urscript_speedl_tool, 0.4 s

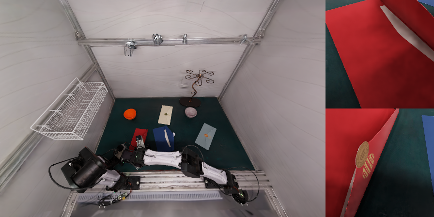R -135 749 260, -4 73 68, 96 -16 22, 60. L -263 787 245, 53 45 72, 80 1 -60, 0. Camera 801, 0 77 64, 100 0 0

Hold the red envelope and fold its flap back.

speedl(in_tool([-0.004, -0.010, 0.002, 0.05, -0.05, 0.01]), a=5) # right
rq_move(9) # right
speedl(in_tool([0.000, 0.000, 0.000, 0.01, 0.02, -0.01]), a=5) # left
rq_move(255) # left
